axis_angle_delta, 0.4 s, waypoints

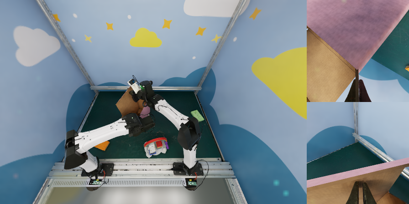R 442 97 303, 55 77 -32, 82 -57 1, 5. L 269 102 227, 71 42 -57, -70 26 -67, 3. Camera -52 -56 800, 63 -2 -78, -1 -100 2

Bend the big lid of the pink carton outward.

right position: 2.2 3.2 -3.1; rotation: -0.17 0.31 -0.94 4.5; gripper: 0.6
left gripper: 0.0
